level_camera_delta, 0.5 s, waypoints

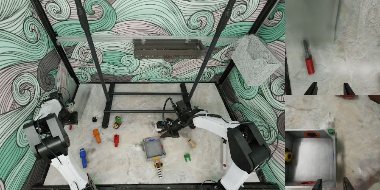R 111 757 329, -69 71 -13, -19 0 98, 25. L -414 780 407, 1 99 11, 99 -2 10, 34. Camera 844, 1 78 63, 100 -1 0

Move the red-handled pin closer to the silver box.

R500500500500500500499 L461503491491485501499
